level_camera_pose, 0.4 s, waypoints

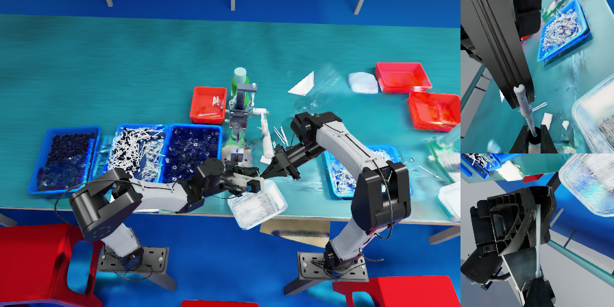R 106 724 366, -82 44 -36, 57 59 -57, 2. L 89 780 410, 86 27 43, 13 71 -69, 13. Camera 904, 1 85 52, 100 -1 0
R526681341418544464557559443002 L522695353586527543513571431013

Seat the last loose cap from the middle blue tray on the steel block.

R526686347418545464557560443000 L522695352585529544514569429010
